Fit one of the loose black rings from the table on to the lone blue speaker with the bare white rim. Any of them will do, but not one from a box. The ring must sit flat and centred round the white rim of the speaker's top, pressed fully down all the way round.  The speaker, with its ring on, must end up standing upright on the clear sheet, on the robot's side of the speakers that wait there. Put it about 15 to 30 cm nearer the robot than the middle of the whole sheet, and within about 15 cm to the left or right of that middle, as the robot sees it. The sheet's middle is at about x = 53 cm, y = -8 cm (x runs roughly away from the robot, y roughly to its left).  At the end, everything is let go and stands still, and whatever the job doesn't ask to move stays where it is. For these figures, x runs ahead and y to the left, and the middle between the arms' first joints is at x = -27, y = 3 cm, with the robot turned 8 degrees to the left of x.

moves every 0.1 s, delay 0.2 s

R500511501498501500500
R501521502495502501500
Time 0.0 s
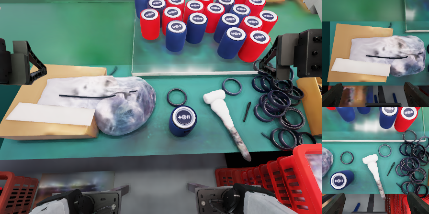C567 R563561300498587549600501503092 L432565297499588547600500503092

R504535509494504501500
R506541516495507501500
R510549524495510500500
R513552528496513499500
R514553530497514499500
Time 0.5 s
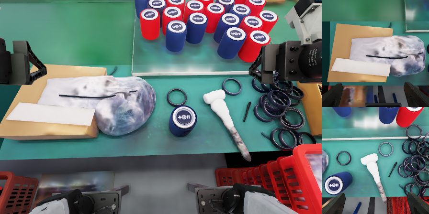C567 R564573305498589545600502499092 L432565297499588547600500503092

R513553530497515499500
R513552530497515499500
R512552530497515499500
R513552529497515499500
R512552529497515499500
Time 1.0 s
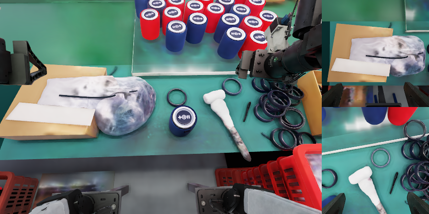C567 R570597321507590543598501481092 L432565297499588547600500503092

R511553522497514499500
R509553516497513499500
R506549509498510498500
R504545506499507498500
R502531506501505498500
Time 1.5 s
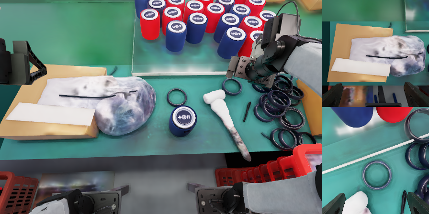C567 R575619332514590541594501466092 L432565297499588547600500503092

R501519508503503498500
R500508506503502498500
R499505502
R498505500
R499503500
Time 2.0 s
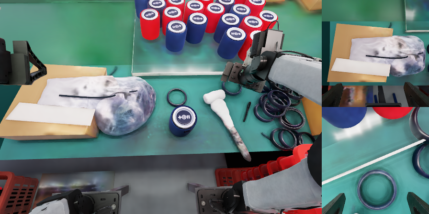C567 R576626335516589543593501463092 L432565297499588547600500503092

R499503501
R499503500
R499503500
R499502500
hold
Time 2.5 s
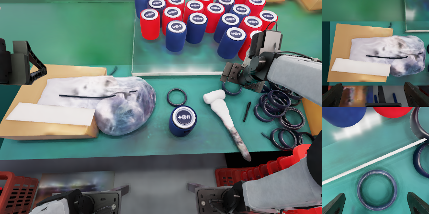C567 R575627335517589543593500463092 L432565297499588547600500503092

hold
hold
hold
R502509495498500501500
R503518490497500501500
R503523491497500501500
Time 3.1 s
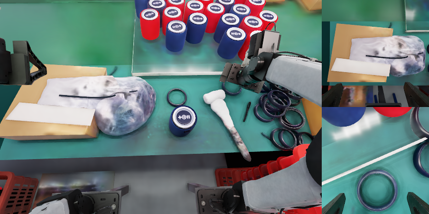C567 R575628335518589543593500462092 L432565297499588547600500503092

R503523495
R503516501501499500500
R503511504502499500500
R503505502
R502502501
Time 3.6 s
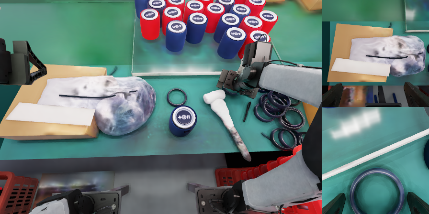C567 R575636334518589543593499462092 L432565297499588547600500503092

R502501500
R503500500
R503500500
R503500500
R502500500
R502500500
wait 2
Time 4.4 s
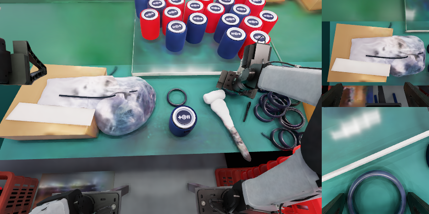C567 R576637334518589543593499462092 L432565297499588547600500503092

hold
hold
hold
R500500500500500500495
R500500500500500500495
R500499500500500500494
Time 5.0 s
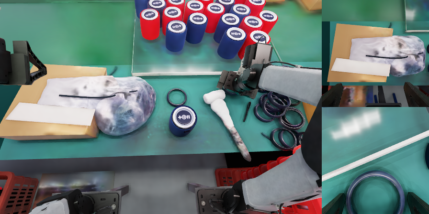C567 R576637334517589543593500463090 L432565297499588547600500503092

R500500500500500500494
R500500500500500500494
R500500500500500500494
R500500500500500500494
R500499500500500500494
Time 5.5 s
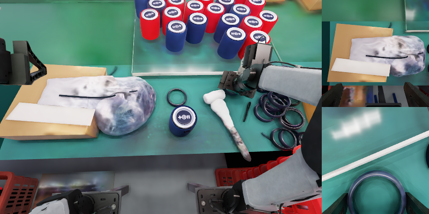C567 R576637334517589543593500463081 L432565297499589547600500503092

R500499500500500500495
R500499500500500500507
R501485507504500500500
R502470513507500499500
R503449517509500499500
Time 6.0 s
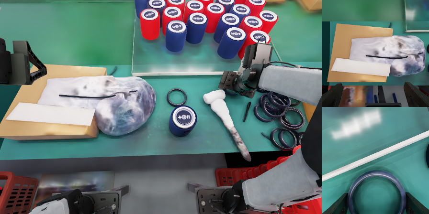C567 R576637334517589543593500463080 L432565297499589547600500503092

R504427521511501498500
R501409520513500498500
R497403513512499498500
R479423489506493499500
R463443470501487500500
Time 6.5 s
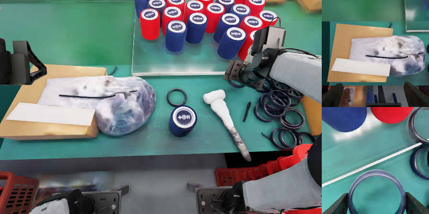C567 R576618336517588544593500463080 L432565297499589547600500503092

R447463460500479500500
R439477459501473500500
R436489457501470500500
R435493457501469500500
R435492457502469500500
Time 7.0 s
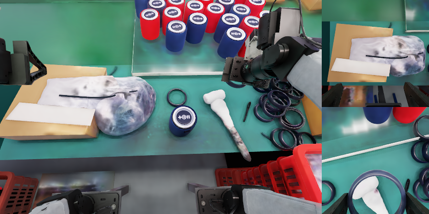C567 R559605320507589546599500487080 L432565297499589547600500503092

R436491456502469500500
R437492455502469501500
R439494454501469501500
R448500455499473500500
R457506457498477499500
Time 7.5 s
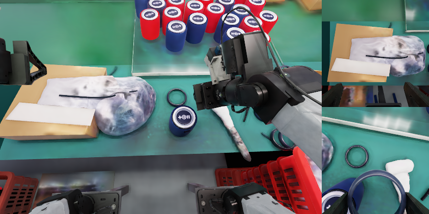C567 R532603303487588545596500529080 L432565297499589547600500503092

R474508472499486500500
R486506486501493501500
R494501495502498501500
R495497497503498502500
R496496497502499501500
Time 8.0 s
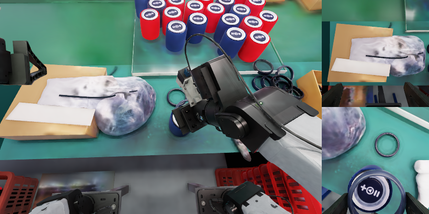C567 R522607293480590539588500547080 L432565297499589547600500503092

R497496497
R497495497
R497495497
R498496498
R499497498
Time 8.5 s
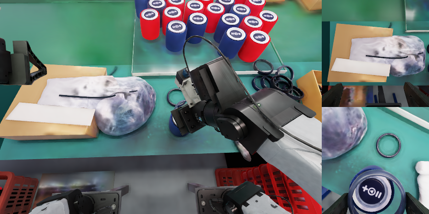C567 R521607293479589540588500548080 L432565297499589547600500503092

hold
hold
hold
hold
R500508496
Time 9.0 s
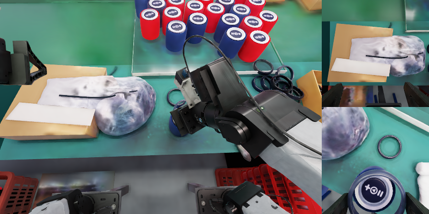C567 R521606293478589540587500548080 L432565297499589547600500503092

R500514492498499499500
R499513496500500500500
R497507503
R497502504
R499500504
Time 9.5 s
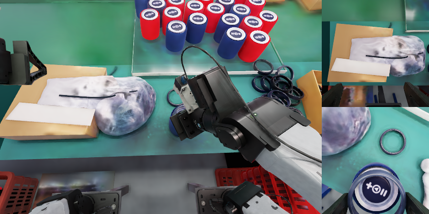C567 R521610290478589539587501549080 L432565297499589547600500503092

R500501503
R500501503
R500501503
R500501503
R501501502
R501501502
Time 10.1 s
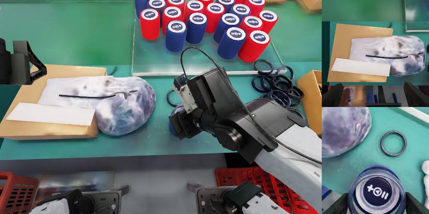C567 R520610291477589540587501549080 L432565297499589547600500503092

R501501501
R501501501
hold
hold
hold
hold
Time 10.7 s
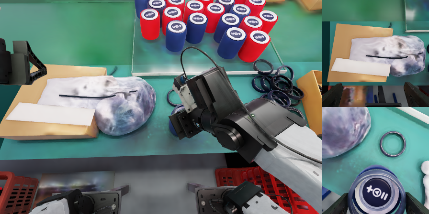C567 R520610291478589540587500549080 L432565297499589547600500503092

hold
R500501501
hold
R500505499
R502509498
R502511497
R502511498
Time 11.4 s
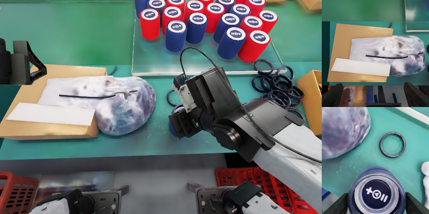C567 R520611291477589540587500548080 L432565297499589547600500503092

R501510498
R502511497
R502510498
R501509498
R502509496
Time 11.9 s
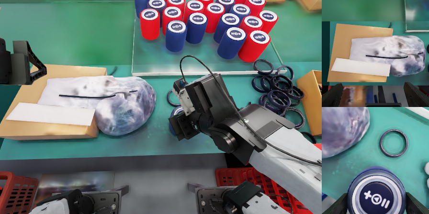C567 R520614292477588541588500548080 L432565297499589547600500503092

R502509496
R501505497
R501500499
hold
hold
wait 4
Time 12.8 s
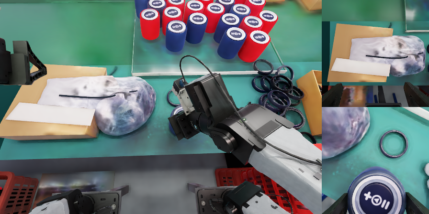C567 R520614292477588541588500548080 L432565297499589547600500503092

hold
hold
R499499500501500501514
R499499499501500501512
R500500499500500500507
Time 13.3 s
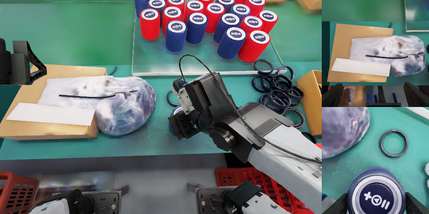C567 R520614292478589541588500548082 L432565297499589547600500503092

hold
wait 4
R501505498
R502512496499500500500
R502516496
R502517497
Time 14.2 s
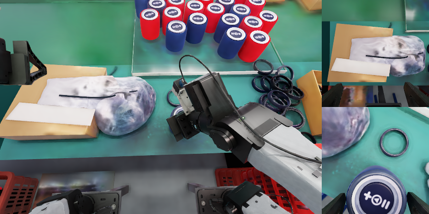C567 R520616291478589540588500548091 L432565297499589547600500503092

R500514500
R499512501500500501500
R498508500
R499506498
R499505498
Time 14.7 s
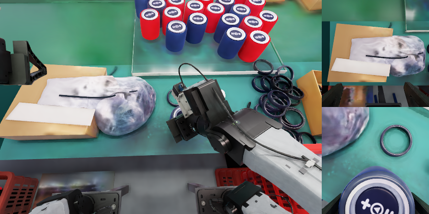C567 R520619291477588541588500548091 L432565297499589547600500503092

R500505499
R500505499
R500504498
R500502499
hold
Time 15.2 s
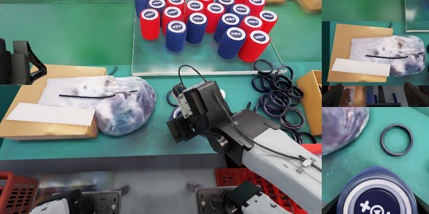C567 R520620291478589541588500548091 L432565297499589547600500503092

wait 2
R500500500500500500495
R500500500500500500495
R500500500500500500491
R500500500500500500491
R500500500500500499491
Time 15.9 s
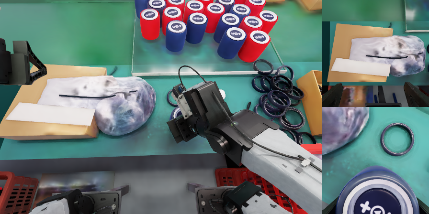C567 R520621291477589540587501549086 L432565297499589547600500503092

R500500500500500499495
R500500500500500500495
R497485507504500502495
R493470513507500504506
R492451515508500504500
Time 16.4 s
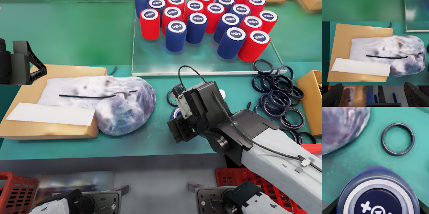C567 R520621291477589540587501549085 L432565297499589547600500503092

R491432519509501505500
R500433530506505503500
R512444537502509501500
R518466550500510500500
R516481559501508500500
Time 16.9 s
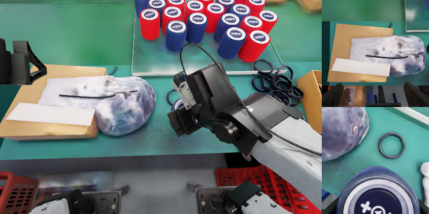C567 R522607296481590539590501544085 L432565297499589547600500503092

R513483567503506501500
R510480572506504502500
R509476576508504503500
R510476578509504503500
R511476578509505502500
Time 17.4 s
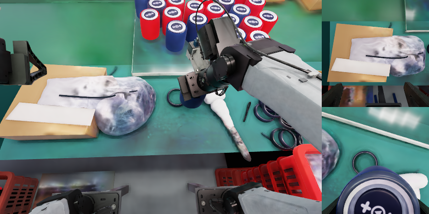C567 R530608320489593536596500529086 L432565297499589547600500503092

R512477578509506502500
R513476578509506502500
R515476577508507501500
R516484566505508500500
R516492556503508500500
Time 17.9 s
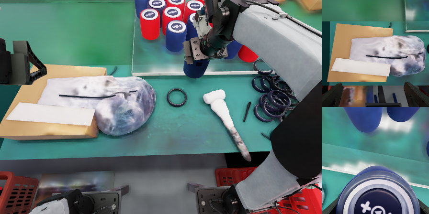C567 R536607351492591540598500519086 L432565297499589547600500503092

R513505532499507500500
R512514516498506499500
R508505511502504499500
R504494516507503500500
R504492515507502499500
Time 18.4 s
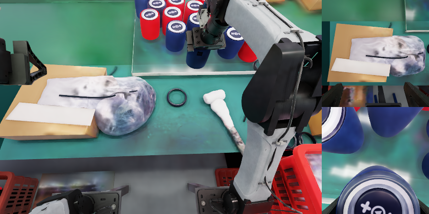C567 R539615362494593535599502512086 L432565297499589547600500503092

R505493509505502499500
R505493504503502499500
R505492504503502499500
R505491505503501499500
R505491505503501498500
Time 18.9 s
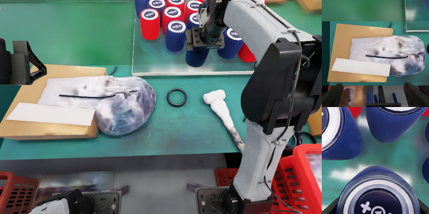C567 R539615365494592539599502511086 L432565297499589547600500503092

R505491505503501498500
R505491505503501499500
R505491505503501499500
R504491505503501499500
R502492503
R497492503
R494492502
R494492502
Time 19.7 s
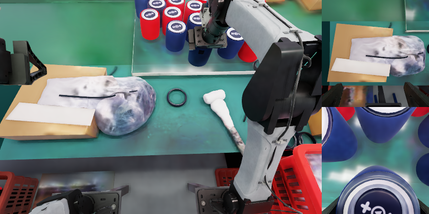C567 R542615366497592540600500508086 L432565297499589547600500503092

R495494501
R496496500
R497497499
R497497499
R498502499499499500500
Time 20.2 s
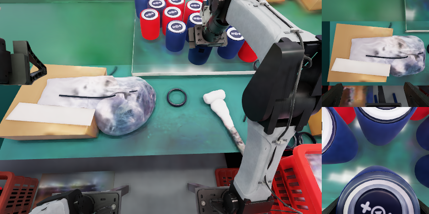C567 R542614367497591541600500508086 L432565297499589547600500503092

R498506499
R499510499498500500500
R499514499497500500500
R499515499496499500500
R499514499497500500500
R498514499497500500500
R499516498496499500500
R499516498496500500514
R499516498496499500506
R499515497496499500505
R499518495495500500500
